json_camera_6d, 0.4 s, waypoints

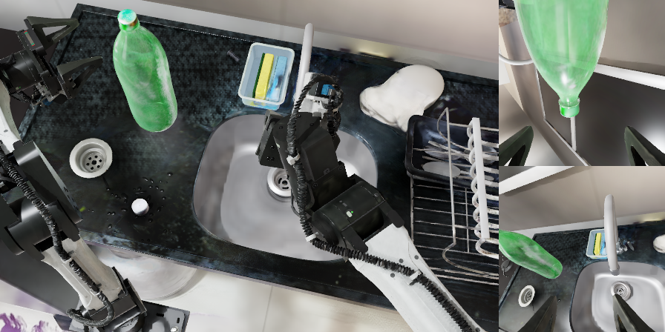R 56 -71 803, -16 -58 80, 94 15 29, 53. L -280 -208 892, 84 -48 27, -55 -77 33, 89. Camera 1029, 0 -41 -91
{"right": {"position": [0.056, -0.071, 0.803], "rotation": [0.291, -0.800, -0.524, 0.944, 0.150, 0.295], "gripper": 0.053}, "left": {"position": [-0.280, -0.208, 0.892], "rotation": [-0.053, 0.428, 0.902, -0.547, -0.768, 0.333], "gripper": 0.089}}

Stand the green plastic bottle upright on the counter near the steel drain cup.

{"right": {"position": [0.056, -0.071, 0.803], "rotation": [0.291, -0.801, -0.524, 0.944, 0.149, 0.296], "gripper": 0.054}, "left": {"position": [-0.292, -0.200, 0.890], "rotation": [-0.080, 0.438, 0.895, -0.591, -0.744, 0.311], "gripper": 0.089}}
